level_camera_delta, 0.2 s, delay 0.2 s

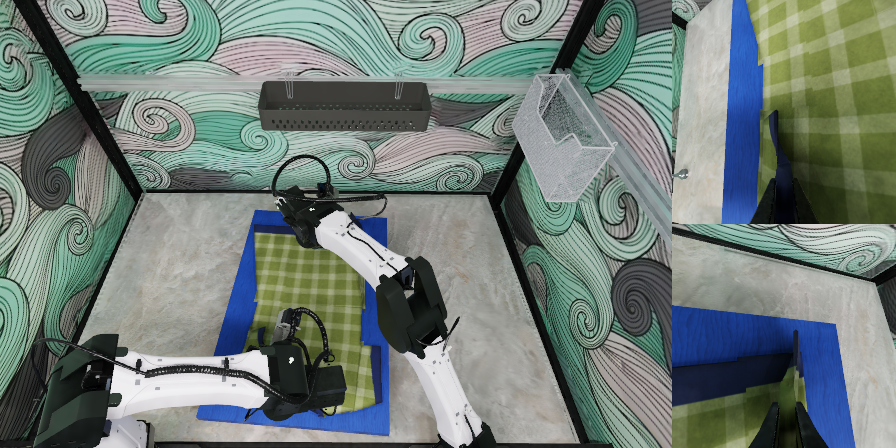R 27 734 593, 41 68 60, 89 -43 -13, 11. L -136 738 287, -31 69 65, 87 48 -10, 11. Camera 885, 1 77 64, 100 -1 0

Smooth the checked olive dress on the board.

R510512488493501480522 L491501499503498515523
